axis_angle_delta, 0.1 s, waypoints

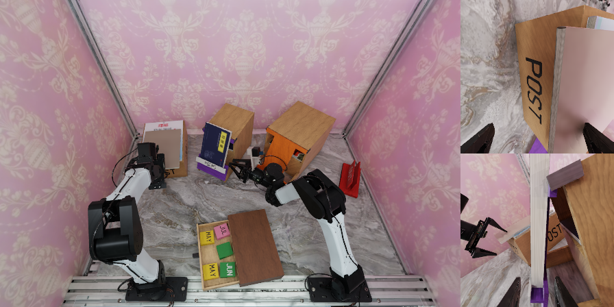R 446 49 129, 50 86 7, 81 -43 -41, 32. L 416 358 110, 57 8 -82, 81 9 58, 91. Camera -122 61 885, 63 0 -77, 0 -100 0

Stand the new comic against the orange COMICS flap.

right position: 0.0 0.0 0.0; rotation: -0.36 -0.91 0.22 0.3; gripper: 3.3
left position: -2.6 -0.4 -1.6; rotation: -0.17 0.99 0.02 6.8; gripper: 9.1
